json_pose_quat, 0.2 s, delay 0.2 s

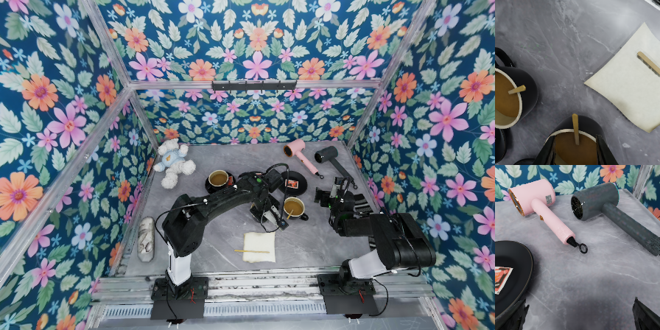R 369 -323 80, 91 -10 -41, -12 -99 -3, 96. L 224 -36 118, -7 -32 -94, -59 77 -22, 35. Camera -126 67 876, 64 -2 -77, -2 -100 0
{"right": {"position": [0.369, -0.323, 0.080], "rotation": [0.019, 0.838, -0.061, 0.543], "gripper": 0.096}, "left": {"position": [0.224, -0.036, 0.118], "rotation": [0.086, 0.303, -0.938, 0.144], "gripper": 0.035}}

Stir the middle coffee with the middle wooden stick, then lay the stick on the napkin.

{"left": {"position": [0.227, -0.044, 0.096], "rotation": [0.087, 0.307, -0.938, 0.137], "gripper": 0.034}}
